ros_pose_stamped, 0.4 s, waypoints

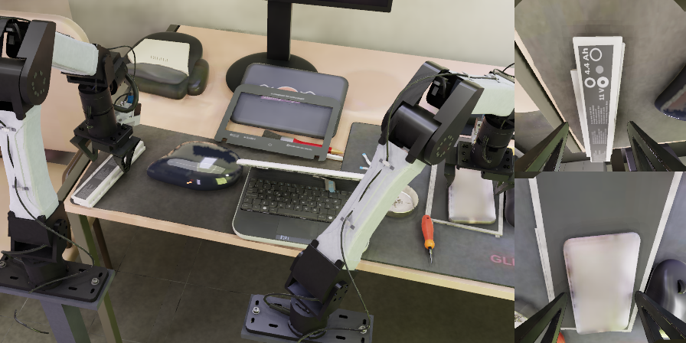R 376 -510 32, 13 0 -99, -2 -100 -1, 92. L 291 233 32, 0 0 -100, -23 -97 0, 79. Camera -555 -261 862, 72 15 -68, 21 -98 0
right_pose: {position: {x: 0.3761, y: -0.5100, z: 0.0317}, orientation: {x: -0.998, y: 0.008, z: -0.065, w: 0.003}}
right_gripper: {position: 0.0922}
left_pose: {position: {x: 0.2910, y: 0.2332, z: 0.0317}, orientation: {x: -0.993, y: 0.115, z: 0.002, w: 0.001}}
left_gripper: {position: 0.0793}

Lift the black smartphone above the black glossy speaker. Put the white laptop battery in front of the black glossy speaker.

right_pose: {position: {x: 0.3755, y: -0.5095, z: 0.0228}, orientation: {x: -0.998, y: 0.008, z: -0.064, w: 0.003}}
left_pose: {position: {x: 0.2889, y: 0.2337, z: 0.0177}, orientation: {x: -0.994, y: 0.113, z: 0.005, w: 0.000}}
left_gripper: {position: 0.0787}
